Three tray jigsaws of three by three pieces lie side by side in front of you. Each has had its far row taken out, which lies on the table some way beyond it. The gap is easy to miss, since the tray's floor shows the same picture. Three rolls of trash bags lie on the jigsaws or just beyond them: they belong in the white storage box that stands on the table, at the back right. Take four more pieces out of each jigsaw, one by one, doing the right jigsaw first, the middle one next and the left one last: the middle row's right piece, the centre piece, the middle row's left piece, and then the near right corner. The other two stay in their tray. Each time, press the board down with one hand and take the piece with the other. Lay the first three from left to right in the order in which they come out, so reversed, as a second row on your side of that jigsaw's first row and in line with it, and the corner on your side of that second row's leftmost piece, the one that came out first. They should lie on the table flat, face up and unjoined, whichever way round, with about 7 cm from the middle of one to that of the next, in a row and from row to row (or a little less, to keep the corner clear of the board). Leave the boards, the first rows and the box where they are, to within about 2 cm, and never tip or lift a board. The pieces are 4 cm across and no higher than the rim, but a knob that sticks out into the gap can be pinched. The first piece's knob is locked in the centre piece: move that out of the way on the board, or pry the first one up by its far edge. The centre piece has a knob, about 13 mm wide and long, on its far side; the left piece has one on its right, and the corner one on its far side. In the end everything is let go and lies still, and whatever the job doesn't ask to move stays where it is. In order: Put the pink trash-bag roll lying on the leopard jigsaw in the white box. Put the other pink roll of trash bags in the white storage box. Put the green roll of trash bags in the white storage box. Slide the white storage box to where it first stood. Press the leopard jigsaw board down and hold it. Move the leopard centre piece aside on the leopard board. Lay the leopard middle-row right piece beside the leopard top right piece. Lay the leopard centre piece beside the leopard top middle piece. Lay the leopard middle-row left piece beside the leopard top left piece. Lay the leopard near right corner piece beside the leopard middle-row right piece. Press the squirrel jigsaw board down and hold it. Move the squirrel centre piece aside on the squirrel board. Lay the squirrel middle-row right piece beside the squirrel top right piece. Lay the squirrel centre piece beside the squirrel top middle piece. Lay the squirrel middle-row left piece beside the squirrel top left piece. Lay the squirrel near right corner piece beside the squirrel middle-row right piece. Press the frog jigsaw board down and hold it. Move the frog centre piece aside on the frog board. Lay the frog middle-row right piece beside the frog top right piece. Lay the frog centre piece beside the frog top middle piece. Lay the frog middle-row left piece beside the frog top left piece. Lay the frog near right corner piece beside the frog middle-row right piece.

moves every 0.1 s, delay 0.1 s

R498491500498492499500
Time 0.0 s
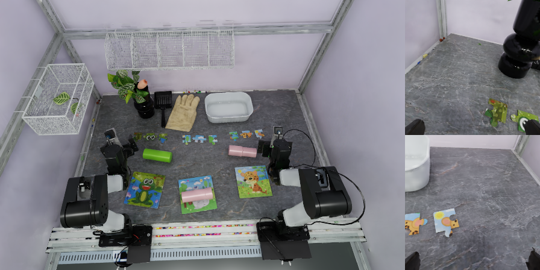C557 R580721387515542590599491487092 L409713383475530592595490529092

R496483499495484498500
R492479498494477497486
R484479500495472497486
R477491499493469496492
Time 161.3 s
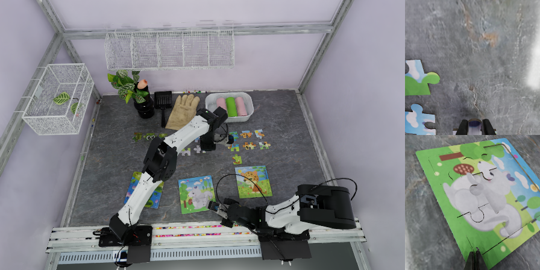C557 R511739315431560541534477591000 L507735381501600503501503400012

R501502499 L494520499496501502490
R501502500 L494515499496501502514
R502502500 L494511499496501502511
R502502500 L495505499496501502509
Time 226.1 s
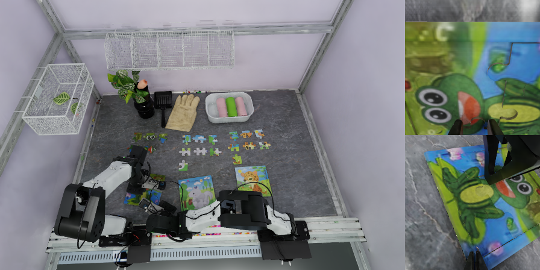C557 R449739316442560555555479581000 L435740334500600502485502401023

R502502500 L498504497497500501500
R502502500 L499504497
R501502499 L499504497
R502502499 L499504497
R502502500 L498504497
R502502500 L498504497
R502503500 L498504497
R501502499 L499504497498500501484
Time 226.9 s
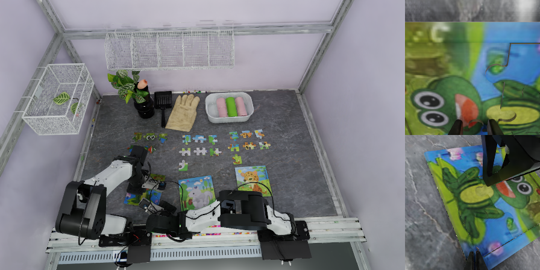C557 R449739316442560555555479581000 L435740334499600500485500401023

R502502499 L499504497498500501484
R502502500 L498504496498500501493
R502502500 L498504496
R502502500 L498504496
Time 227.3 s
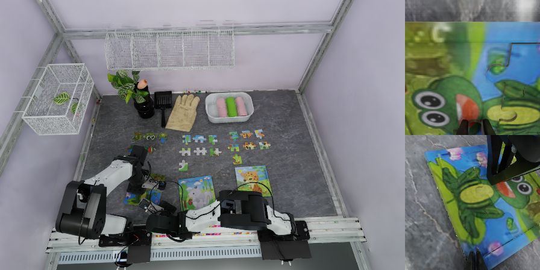C557 R449739316442560555555479581000 L435740334499600500485500401012

R502502500 L498504496
R502502500 L499500497
R502502500 L499496499500500500490
R502502500 L499493499
R502502500 L499490498
R502502499 L499486498
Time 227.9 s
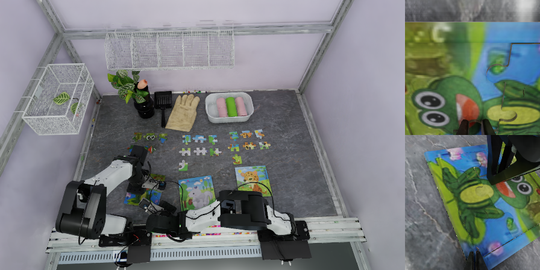C557 R449739316442560555555479581000 L435740334499600500485500401012

R502502499 L499483499
R502502500 L500484500
R502502500 L500487500
R502502500 L500490501
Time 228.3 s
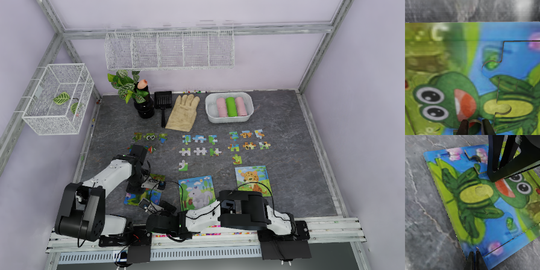C557 R449739316442560555555479581000 L435738333499600499484499401012

R502502500 L500490502
R502502500 L501490504
R502502500 L501490504
R502502500 L501492504
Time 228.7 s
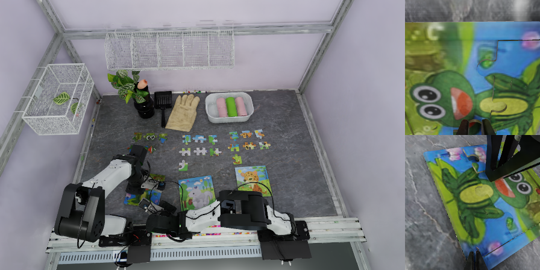C557 R449739316442560555555479581000 L435737333499600499484498401012

R502502500 L500496502
R502502499
R502502499
R502502500
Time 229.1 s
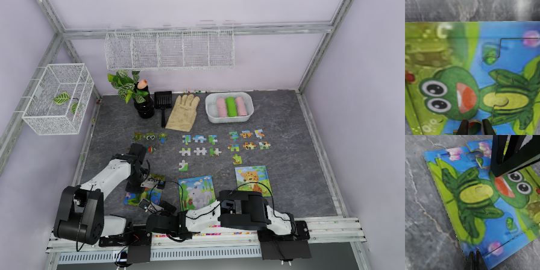C557 R449739316442560555555479581000 L435736333499600500484500401012

R502502500
R502502500
R502502500 L503497507
R502502500 L507493513
R502502500 L513494524500498500490
R502502500 L518498531498496500490
